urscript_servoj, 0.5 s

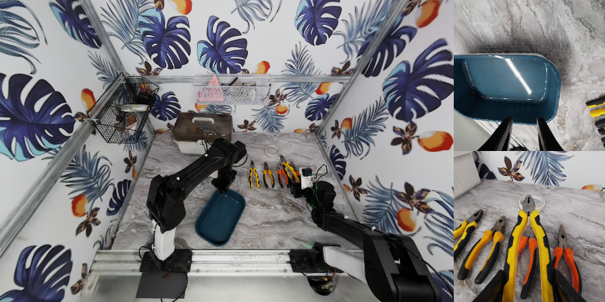R joints -2 71 13 35 -14 -7, 332 -278 92, 89 21 -40, 23 -97 1, 51. L joints -40 113 106 -90 2 -100, 254 74 149, -12 5 -99, 85 -50 -13, 26. Camera -53 60 802, 62 0 -78, 0 -100 0
servoj([-0.0379, 1.2421, 0.2196, 0.6083, -0.2503, -0.1269]) # right
rq_move(117) # right
servoj([-0.7060, 1.9706, 1.8437, -1.5698, 0.0394, -1.7485]) # left
rq_move(185) # left

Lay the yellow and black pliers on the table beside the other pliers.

servoj([-0.4843, 1.6824, 0.2930, 0.9485, -0.4926, -0.2389]) # right
rq_move(231) # right
